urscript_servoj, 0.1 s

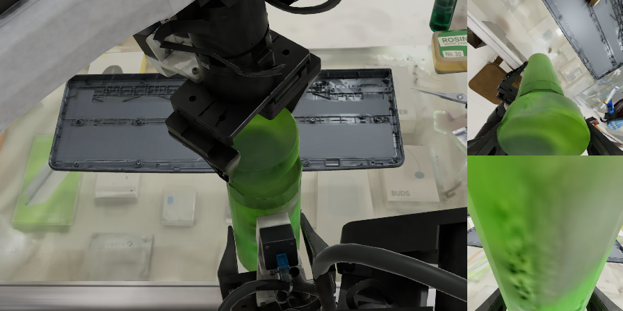R joints 78 127 30 89 69 7, 224 -3 58, 98 17 -5, 17 -99 1, 72. L joints -51 116 126 -95 2 -102, 235 5 214, 5 -8 -100, 77 -63 9, 78. Camera -110 -21 694, 56 7 -82, 3 -100 -7
servoj([1.3689, 2.2166, 0.5284, 1.5462, 1.2034, 0.1146]) # right
rq_move(55) # right
servoj([-0.8980, 2.0191, 2.2008, -1.6667, 0.0265, -1.7857]) # left
rq_move(39) # left

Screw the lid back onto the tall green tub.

rq_move(85) # right
servoj([-0.9196, 2.0414, 2.2219, -1.6710, 0.0153, -1.8843]) # left
rq_move(70) # left
